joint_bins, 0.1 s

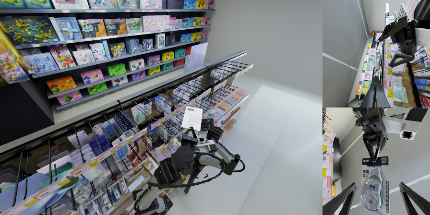R joints 2 44 61 68 -48 -58, 56 -104 612, 3 74 67, -80 -38 46, 92. L joints -109 76 132 -46 -49 96, 45 -26 639, 51 -85 12, 3 -12 -99, 2. Camera -133 322 1082, 58 -51 -64, -66 -75 0

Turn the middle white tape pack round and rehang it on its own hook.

125 131 128 135 129 131 255 128 128 128 128 128 129 0
